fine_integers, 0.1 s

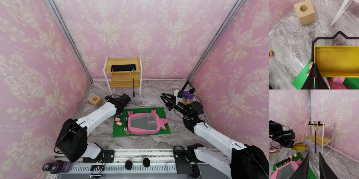R 308 -125 291, 61 78 12, 79 -62 -1, 25. L 290 232 125, 39 39 -83, 67 -74 -4, 3. Camera -51 64 797, 63 0 -77, 0 -100 0
30765,-12536,29064,-15652,-7476,-17547,2487,29000,23188,12515,-26169,-9894,-7695,285

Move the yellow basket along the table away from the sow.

30763,-12532,29080,-15631,-7479,-17564,2520,27544,26626,12126,-24737,-12206,-7565,0
